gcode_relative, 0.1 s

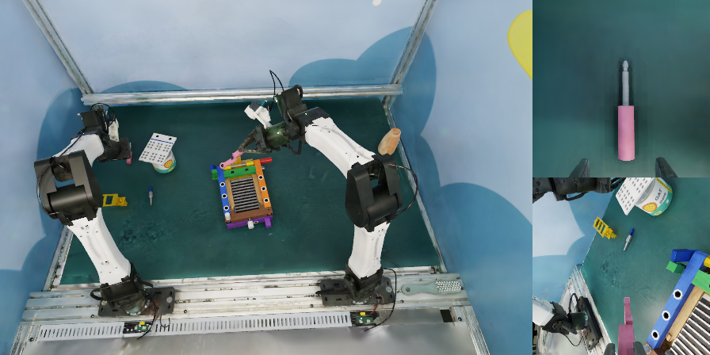R 358 -3 227, 0 87 -50, 47 -44 -77, 10. L 490 427 64, 52 7 -85, 12 -99 0, 42. Camera -196 -40 946, 54 -3 -84, -5 -100 0

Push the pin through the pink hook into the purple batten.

T1 G91 G1 X0.0 Y0.0 Z0.0 A0.0 B0.0 C0.0 S0.0
T2 G91 G1 X0.0 Y0.0 Z0.0 A0.0 B0.0 C0.0 S42.1
